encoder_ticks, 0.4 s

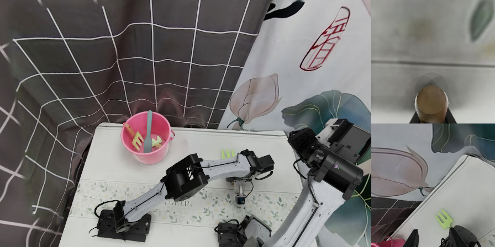R joints -33 63 86 -69 -22 23, 255 -319 348, 74 -2 -67, -49 -69 -53, 34. L joints -66 140 117 -65 -13 108, 231 -191 16, 21 6 -98, -12 99 4, 22. Camera -86 5 913, 53 3 -85, 10 -99 2
1675,2768,3025,1259,1792,2306,34,1298,3645,3376,1314,1905,3274,22

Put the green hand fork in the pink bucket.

1675,2768,3025,1259,1792,2306,35,1324,3536,3414,1189,1875,3134,0
